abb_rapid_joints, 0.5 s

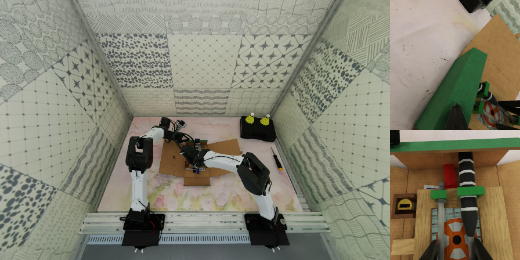R joints 55 120 87 -32 31 49, 351 38 55, 61 -1 -79, -2 -100 0, 38. L joints -8 128 93 -31 59 23, 463 98 83, 9 -88 -46, -74 -37 56, 0. Camera -94 53 859, 63 0 -77, 0 -100 0
T_ROB_R: MoveAbsJ [54.7,120.2,87.2,-31.8,31.1,48.8], vmax, fine, tool0;
T_ROB_R: g_MoveTo 38.2;
T_ROB_L: MoveAbsJ [-7.8,127.5,93.4,-30.5,59.0,23.5], vmax, fine, tool0;
T_ROB_L: g_MoveTo 0.0;

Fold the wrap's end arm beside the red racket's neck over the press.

T_ROB_R: MoveAbsJ [54.6,121.2,86.1,-33.0,29.3,48.6], vmax, fine, tool0;
T_ROB_R: g_MoveTo 25.5;
T_ROB_L: MoveAbsJ [-8.6,125.8,92.7,-33.7,58.8,23.0], vmax, fine, tool0;
